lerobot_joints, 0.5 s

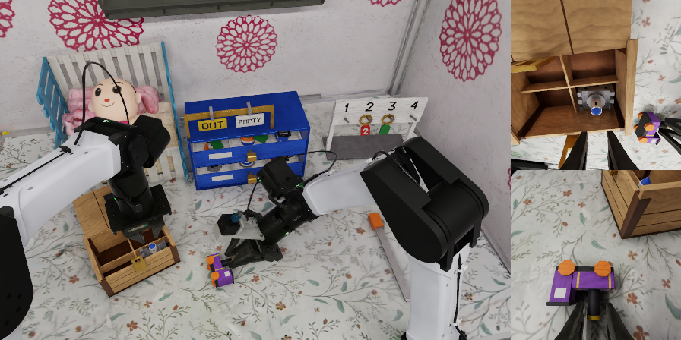R joints 27 111 56 -15 -48 -63, 272 -23 28, -12 78 -62, 99 17 1, 23. L joints -28 110 91 -72 1 -43, 309 130 102, -2 0 -100, 25 -97 -1, 21. Camera -119 2 745, 65 -12 -76, -18 -98 0
{"right_j1.pos": 27.5, "right_j2.pos": 110.7, "right_j3.pos": 56.4, "right_j4.pos": -14.7, "right_j5.pos": -48.1, "right_j6.pos": -62.8, "right_grip.pos": 25, "left_j1.pos": -28.2, "left_j2.pos": 110.2, "left_j3.pos": 90.5, "left_j4.pos": -72.1, "left_j5.pos": 1.3, "left_j6.pos": -43.4, "left_grip.pos": 23}

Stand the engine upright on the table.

{"right_j1.pos": 28.3, "right_j2.pos": 111.9, "right_j3.pos": 56.7, "right_j4.pos": -13.9, "right_j5.pos": -46.5, "right_j6.pos": -61.7, "right_grip.pos": 25, "left_j1.pos": -28.2, "left_j2.pos": 110.2, "left_j3.pos": 90.5, "left_j4.pos": -72.1, "left_j5.pos": 1.3, "left_j6.pos": -43.4, "left_grip.pos": 23}
